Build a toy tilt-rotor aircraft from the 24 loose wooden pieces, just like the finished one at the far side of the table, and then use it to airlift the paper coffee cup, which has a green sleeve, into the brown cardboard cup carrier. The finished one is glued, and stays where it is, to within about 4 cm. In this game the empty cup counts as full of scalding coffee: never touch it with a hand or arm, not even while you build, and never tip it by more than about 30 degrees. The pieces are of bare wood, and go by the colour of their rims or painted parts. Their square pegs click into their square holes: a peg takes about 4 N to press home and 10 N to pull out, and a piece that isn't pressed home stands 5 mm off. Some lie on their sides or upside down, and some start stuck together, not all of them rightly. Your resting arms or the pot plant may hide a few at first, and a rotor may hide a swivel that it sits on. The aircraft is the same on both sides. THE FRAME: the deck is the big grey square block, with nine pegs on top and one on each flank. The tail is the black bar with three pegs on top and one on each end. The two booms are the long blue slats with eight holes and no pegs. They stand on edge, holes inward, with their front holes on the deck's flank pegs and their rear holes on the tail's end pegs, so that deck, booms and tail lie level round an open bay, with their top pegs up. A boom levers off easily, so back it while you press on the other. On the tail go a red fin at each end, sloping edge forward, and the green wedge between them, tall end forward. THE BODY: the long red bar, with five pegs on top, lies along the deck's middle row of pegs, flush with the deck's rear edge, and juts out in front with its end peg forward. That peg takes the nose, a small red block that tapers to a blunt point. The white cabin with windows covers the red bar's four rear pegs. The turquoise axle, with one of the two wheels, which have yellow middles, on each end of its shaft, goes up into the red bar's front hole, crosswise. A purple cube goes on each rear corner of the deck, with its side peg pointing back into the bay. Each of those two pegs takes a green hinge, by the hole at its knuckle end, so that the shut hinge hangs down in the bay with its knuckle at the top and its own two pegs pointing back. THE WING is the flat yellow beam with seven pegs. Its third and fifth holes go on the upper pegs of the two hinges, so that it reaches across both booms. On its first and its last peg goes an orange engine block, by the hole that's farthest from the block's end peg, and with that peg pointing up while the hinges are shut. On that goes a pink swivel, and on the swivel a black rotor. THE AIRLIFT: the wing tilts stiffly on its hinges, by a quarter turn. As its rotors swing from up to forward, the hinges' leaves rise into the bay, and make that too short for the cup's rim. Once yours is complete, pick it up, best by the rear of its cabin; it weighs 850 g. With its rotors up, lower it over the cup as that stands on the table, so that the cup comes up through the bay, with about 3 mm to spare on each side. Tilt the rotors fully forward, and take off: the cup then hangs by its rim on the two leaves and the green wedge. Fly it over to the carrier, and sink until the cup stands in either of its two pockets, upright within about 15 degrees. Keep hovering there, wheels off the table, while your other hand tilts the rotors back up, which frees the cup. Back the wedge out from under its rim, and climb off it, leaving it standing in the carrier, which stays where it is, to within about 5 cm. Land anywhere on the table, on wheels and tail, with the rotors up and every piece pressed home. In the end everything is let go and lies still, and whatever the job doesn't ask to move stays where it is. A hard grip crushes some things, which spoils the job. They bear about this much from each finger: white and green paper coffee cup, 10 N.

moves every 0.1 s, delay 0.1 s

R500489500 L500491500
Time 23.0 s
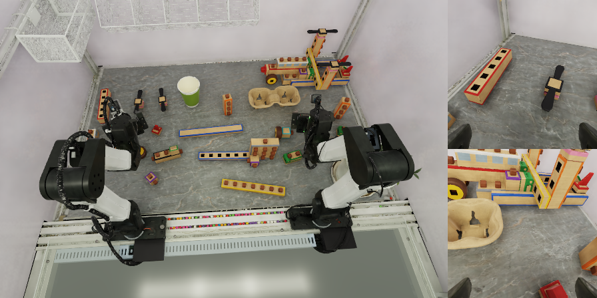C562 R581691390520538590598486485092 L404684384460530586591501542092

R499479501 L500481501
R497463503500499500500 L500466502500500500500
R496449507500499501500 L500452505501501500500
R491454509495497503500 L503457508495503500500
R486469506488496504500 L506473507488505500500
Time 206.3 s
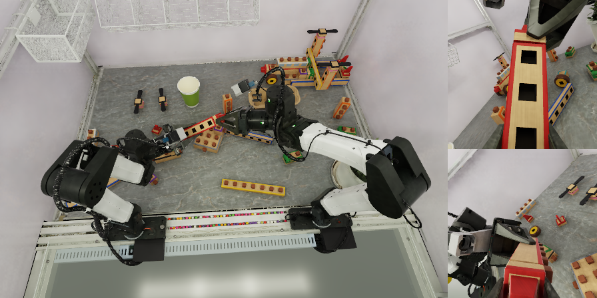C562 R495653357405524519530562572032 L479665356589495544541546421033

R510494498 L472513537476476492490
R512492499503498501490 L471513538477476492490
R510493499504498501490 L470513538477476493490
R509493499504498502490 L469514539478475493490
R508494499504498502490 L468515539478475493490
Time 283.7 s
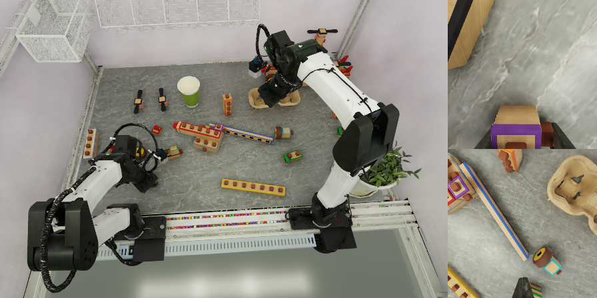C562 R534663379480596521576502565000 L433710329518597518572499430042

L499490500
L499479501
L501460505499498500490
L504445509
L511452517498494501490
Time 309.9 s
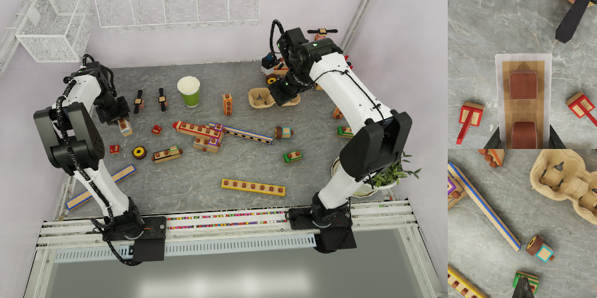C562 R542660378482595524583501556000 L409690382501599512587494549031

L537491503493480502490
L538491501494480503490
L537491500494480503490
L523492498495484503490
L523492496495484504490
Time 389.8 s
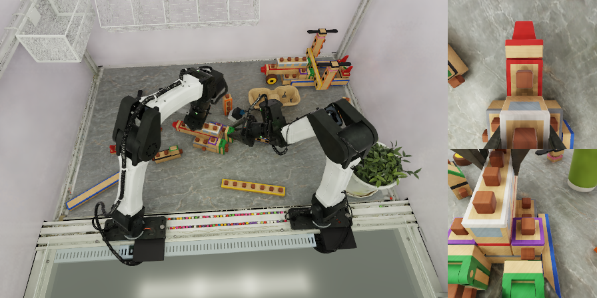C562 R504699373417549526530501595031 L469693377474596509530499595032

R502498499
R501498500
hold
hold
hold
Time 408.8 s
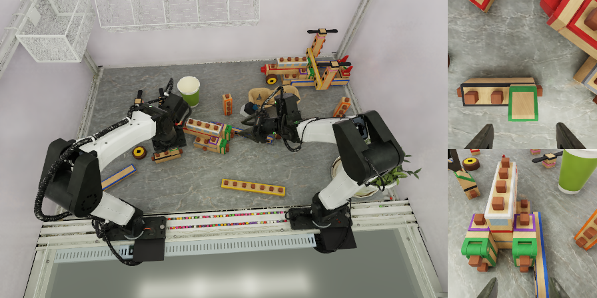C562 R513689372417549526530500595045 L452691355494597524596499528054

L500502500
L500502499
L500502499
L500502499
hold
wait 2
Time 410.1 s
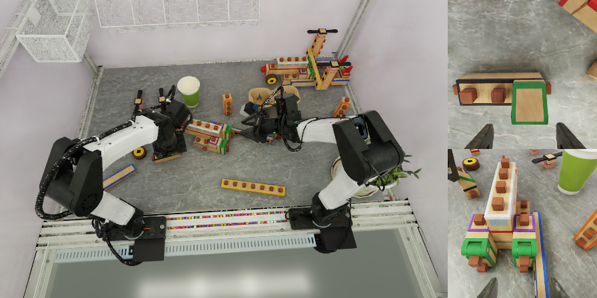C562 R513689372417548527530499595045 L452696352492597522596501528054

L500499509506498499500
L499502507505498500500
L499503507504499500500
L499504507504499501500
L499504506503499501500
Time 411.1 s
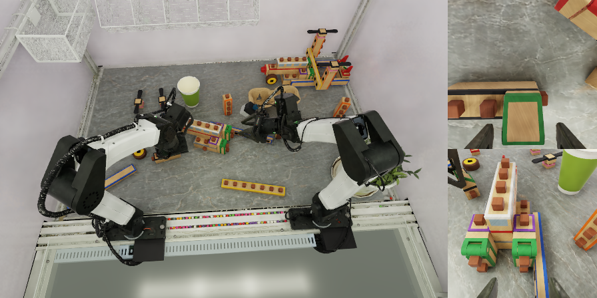C562 R513689372417548527530499595045 L452699354494596526596499528054

L497499505
L496500504
L497500503
L498500502
hold
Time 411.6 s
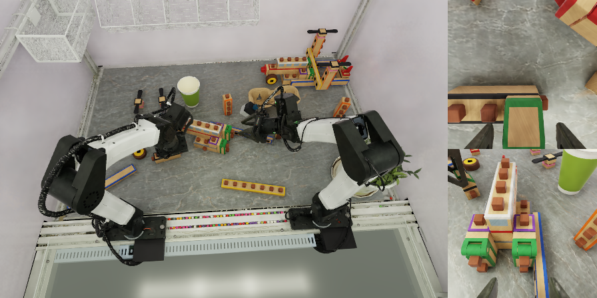C562 R513689372417548527530499595045 L452699355493596527596499529054

hold
hold
L501500499499500500460
L502500499499501500460
L502500499499501500465
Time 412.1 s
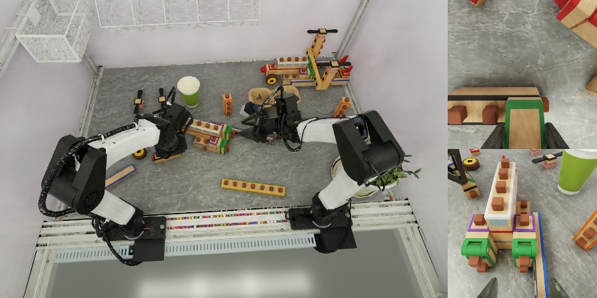C562 R513689372417548527530499595045 L452699355492596527596500529031

L502499499500501500470
L502499499500501500470
L502499499500501500470
hold
R497485502499496500500 L501490500
R494469503499492499500 L501480501
R491450502499489500506 L501461502
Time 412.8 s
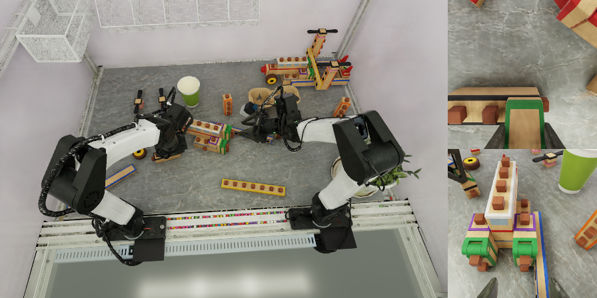C562 R512685373417550524528500596046 L451698355491596526596501529031

R491438498499487501506 L504443506
R494436485496486501505 L509431515505499497490
R497440477493485501500 L511429521507499495490
R500441468491485501500 L512431522507499495490
R502440463490486502500 L513434523507499494490
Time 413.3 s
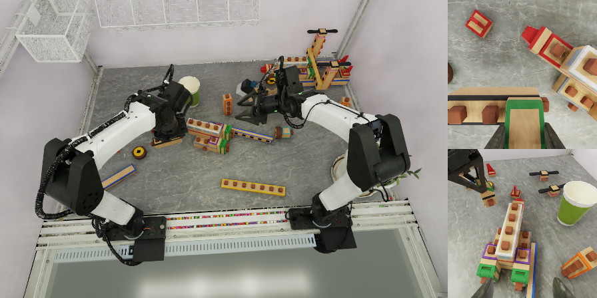C562 R509662374413548514515497599052 L456675363496594534596494529031

R504439456490486502500 L513437522506499494490
R505437452491486503500 L513438520506499494490
R500455458492489503500 L511444515506499493490
R494474465492492502500 L509449511506498492490
R489490472492494501500 L508454508505498492490
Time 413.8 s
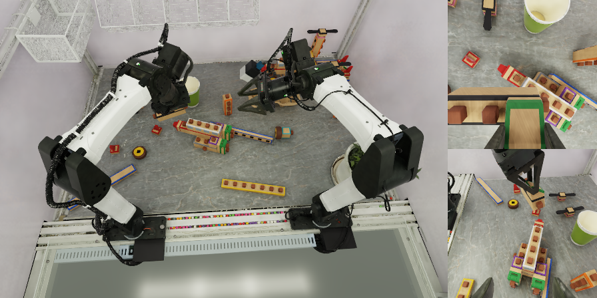C562 R510642364411546503503501600052 L461652373502589545595484527031

R489494480493495501500 L506469505503499493490
R493493486495497502500 L510469508504498489490
R498493491496498502500 L514467510506497485490
R499493492496498502500 L516464513507497484490
R498493492497498502500 L521462516509497480490
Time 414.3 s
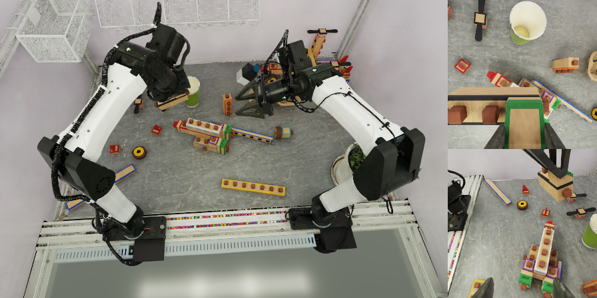C562 R508643360412547499501504600052 L465640377510586551592472529031

R498493492497498502500 L524463518510497476490
R499493493497498501500 L528465521511497473490
R499493494 L532463524512497470490
R499494496 L534462524513498468490
R499497498 L535462523512499466490
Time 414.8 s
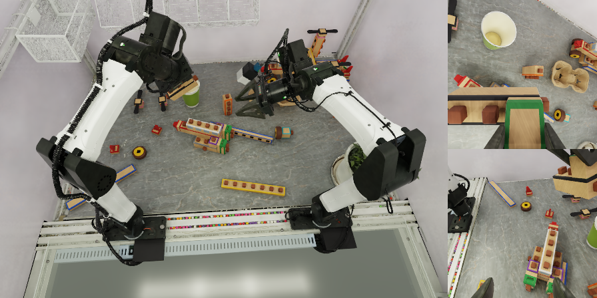C562 R508641359411546496499507600052 L472634382526578557582451530031

L534464520512500466490
L533460518513501465490
L531456514514502464490
L530451511515503463490
L528449507515504463490
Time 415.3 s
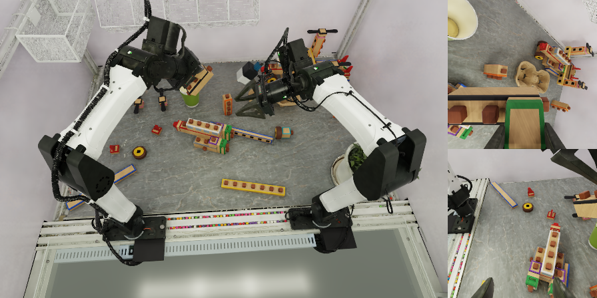C562 R507640358411546496499507600052 L482635389547563561559426531031

L527449504515505463490
L525451499515507463490
L523451495515509463490
L520451489515511463490
L518449484516512463490
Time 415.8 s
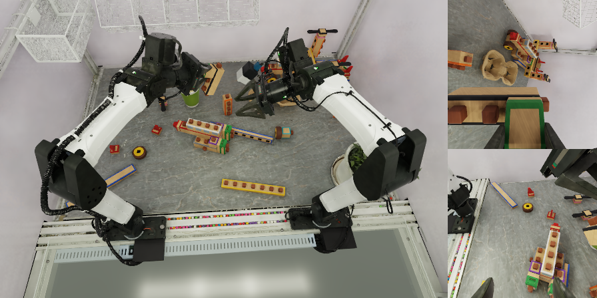C562 R507640358411546496499507600052 L488637388565545561535411529031

L515450477516514464490
L512451472517516465490
L509453467518517467490
L506456462518518468490
L503459457519519471490
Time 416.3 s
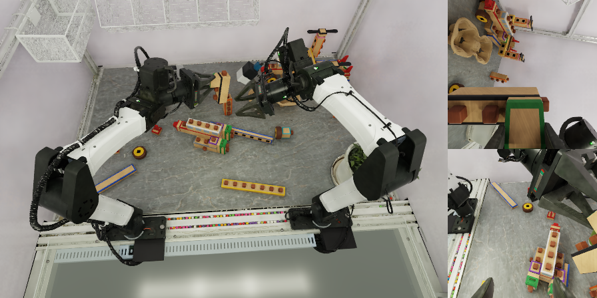C562 R507640358411546496499507600052 L492642379583519553506403525031

L500462453519519473490
L497466452520519475490
L496470451520518478490
L496467461520514482490
L496471468519512485490
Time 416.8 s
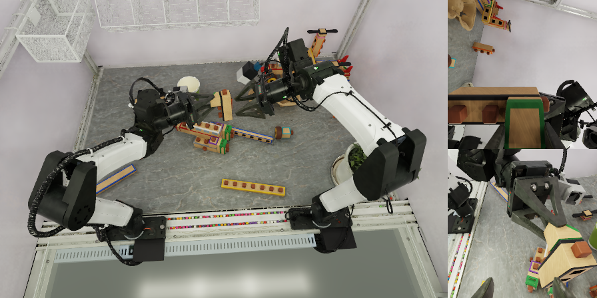C562 R507640358411546496499507600052 L492647366591501541491403522031

L496476474519510487490
L496486477516508490490
L497491481513507492490
L497488484513506493490
L497485486514505493490
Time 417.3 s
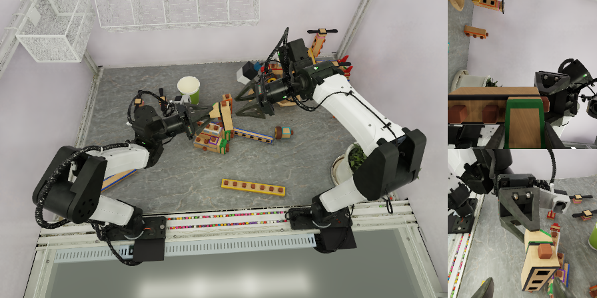C562 R507640358411546496499507600052 L491650360594492534485403517031

L497486487513504494490
L497487488512503494490
L497487489511503495490
L497487489511503495490
L497487489511504495490
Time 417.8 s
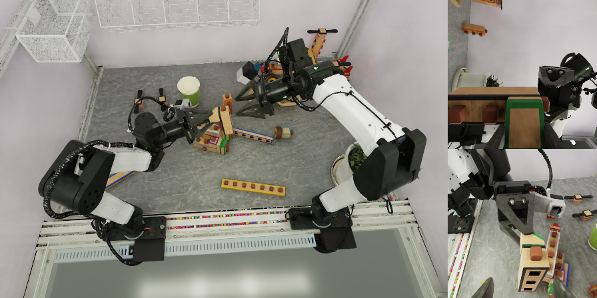C562 R507640358411546496499507600052 L491653359594490533484402515031

L497487490510503495490
L498485491510503496490
L498482491510503496490
L498481492510503496490
L498482493510503496490
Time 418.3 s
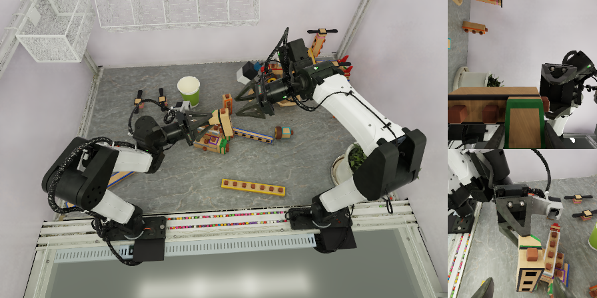C562 R507640358411546496499507600052 L491654358594488532483402514031

L498483493509503496490
L498483493509502496490
L498485494508502497490
L499488495506501498490
L499492497504501498490
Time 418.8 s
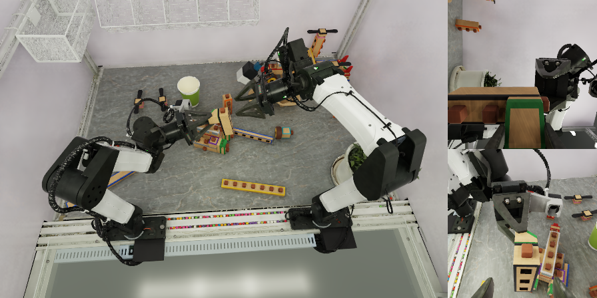C562 R507640358411546496499507600052 L490651357594485529482402509031

L499494498503500499490
L499495499
L500498500
hold
hold
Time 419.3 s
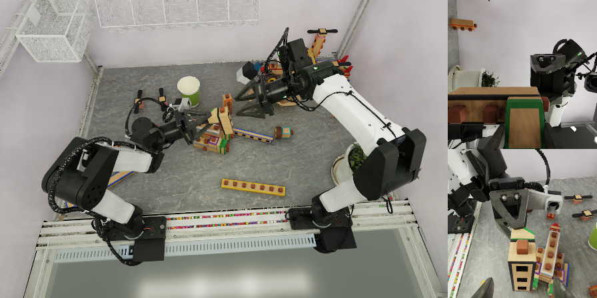C562 R507640359411546496499507600052 L490649356594483528481402506031

hold
hold
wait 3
R499506499500501502500
R498511498501501503500
R497512496
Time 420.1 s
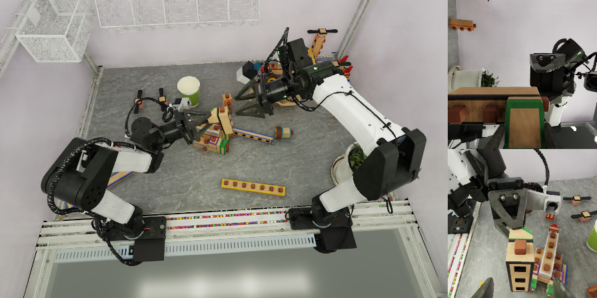C562 R507642359411545496499506600052 L490649356594483529481402506031

R498507495
R494500495
R491501495
R488505494
R488507496
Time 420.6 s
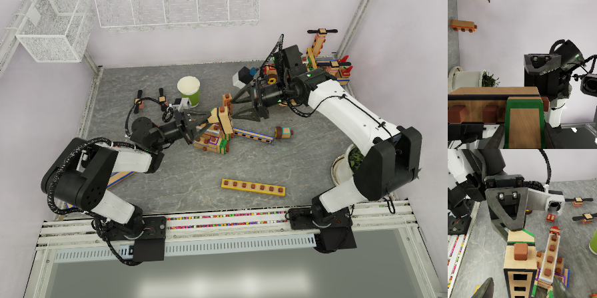C562 R503645358410543495497505600052 L490650356594484529481402506031

R492506498
R493507499498503500500
R494508499498503500500
R494509499498502499500
R494509499498502499500
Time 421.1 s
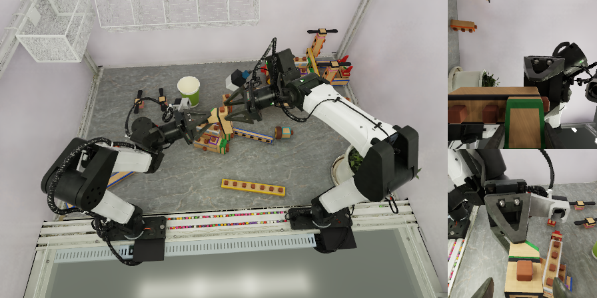C562 R499645358410543496498504600052 L490650356594484529481402506031

R496508500498502499500
R496510500497502499500
R496512500497502499500
R497512500496502499500
R499512499496502499500
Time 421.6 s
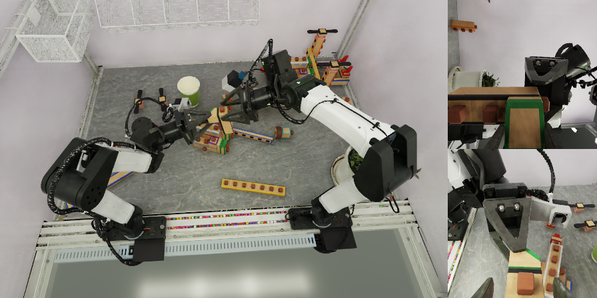C562 R497645358410542497498503600052 L490650356594484529481402506031

R501510500497502499500
R502510499497502499500
R502509499497501499500
R502509498497501499500
R501507499497501499500
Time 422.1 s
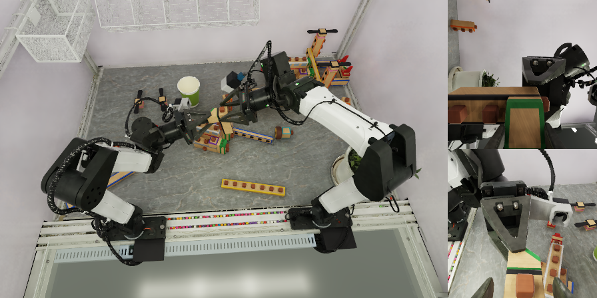C562 R497647358410543497499505600052 L490650356594484529481402506031

R501504499
hold
hold
R500500500500500500460
R500500500500500500460
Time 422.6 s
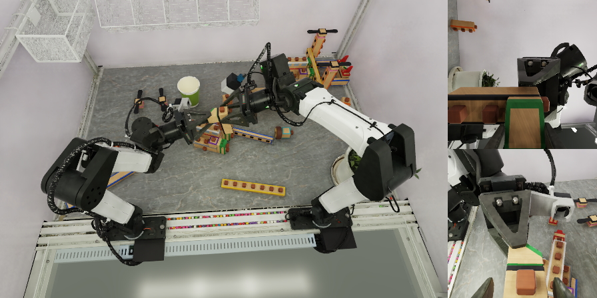C562 R497648358410543497500506600032 L490650356594484529481402506031

R501500500500500500467
R500499499500500500470
R500500499500500500470
R500499499500500500470
R503499500 L498500501
R505500501 L496501501
R507499501 L495501501
R509499501 L493501502
R511499502500501500490 L491501504500498500490
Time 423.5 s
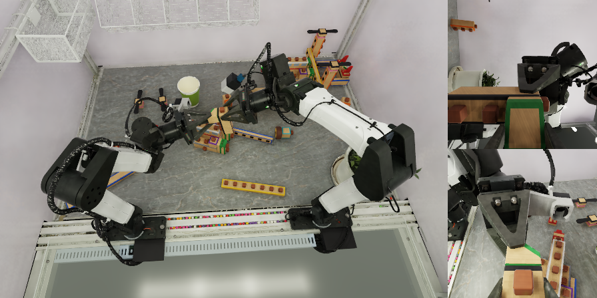C562 R497648358410543497499506600031 L490650356594484529481402506031

R513499504 L490501506
R514499506500503500490 L489501508499497500490
R515498506 L489501508499496500490
R517498506500503499490 L490502508499496500490
R519498506500503499490 L490502508499496500490
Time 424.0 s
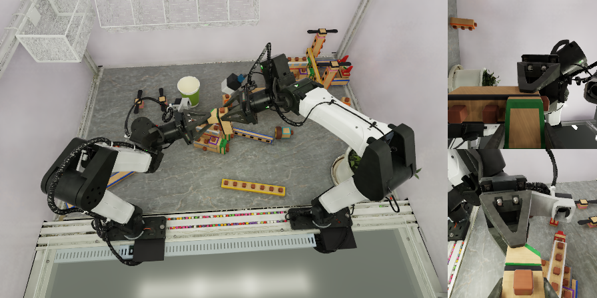C562 R497648357410543496498506600031 L490649356595484527481402506031

R521498506500503499490 L490502508499496500490
R521498506500503499490 L490502508499496500490
R521498506500503499490 L490502508499496500490
R520498506499504499490 L490502508498496500490
R520498506499504499490 L490502508498496500490
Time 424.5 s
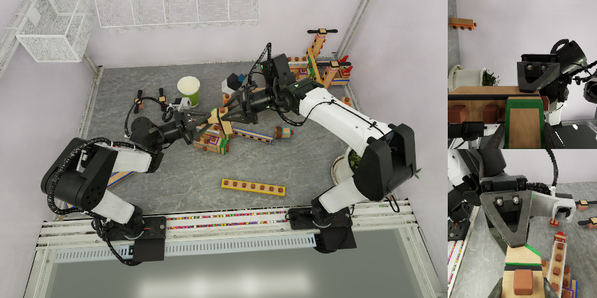C562 R497648357409542496498506600031 L490649356595484527481402505031

R520498506499504499490 L490502508498496500490
R520498506499504499490 L489502508498496500490
R520498506499504499490 L490502508498496500490
R520498506499504499490 L490502509498496500490
R518498506499504499490 L488502510498495500490
R515498507500504499490 L487502511498495500490
R515500507500506504490 L488502511498495500490
R516501506500508510490 L488502511498495500490
R516499504501512504490 L488502510498495500490
R514493504502514496490 L487498511500494498490
R513488508502510489490 L486494514500492497490
R512488510502507484490 L486495515500491497490
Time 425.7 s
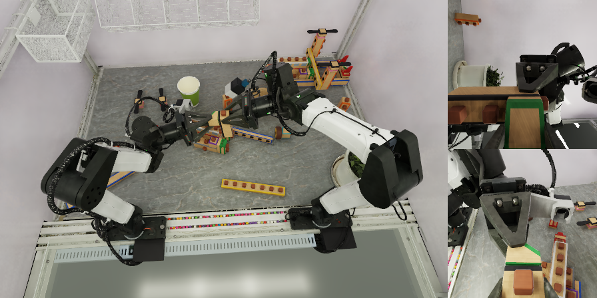C562 R498649356408539501503506600031 L491651355596485525483402506031

R513491512500500485490 L486497515499491498490
R514496514498494487490 L487502515497492499490
R515502512497491495490 L488506514496493500490
R517505509496491502490 L490508511496495501490
R519507504496497508490 L492509507497497501490
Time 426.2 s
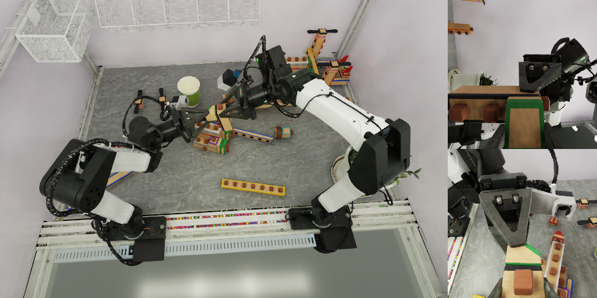C562 R496647359411545491493506600031 L489648357594483530481402504031

R519506502498502512490 L492507506498498501490
R519504500499509511490 L492506505
R518500498501515507490 L491502505
R515494502501511498490 L489498508500495498490
R512491507502506491490 L487495512500493497490
